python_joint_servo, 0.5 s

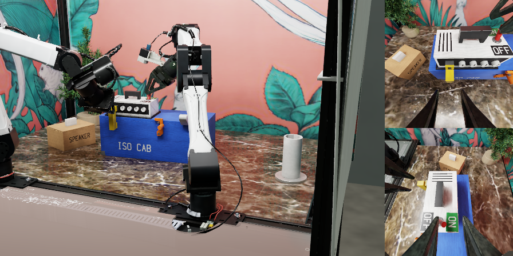R joints 26 132 147 -83 -41 -62, 393 16 218, -8 70 -71, 99 10 -2, 41. L joints -64 77 58 -43 -45 -53, 254 104 173, 77 7 -63, 8 -100 -2, 41. Camera -973 -642 518, 90 34 -27, 35 -94 0
right.servo_j([0.460, 2.309, 2.574, -1.441, -0.720, -1.076])
right.gripper.move(0.041)
left.servo_j([-1.113, 1.350, 1.006, -0.744, -0.789, -0.924])
left.gripper.move(0.041)

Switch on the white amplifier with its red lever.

right.servo_j([0.454, 2.270, 2.541, -1.447, -0.711, -1.080])
right.gripper.move(0.040)
left.gripper.move(0.042)
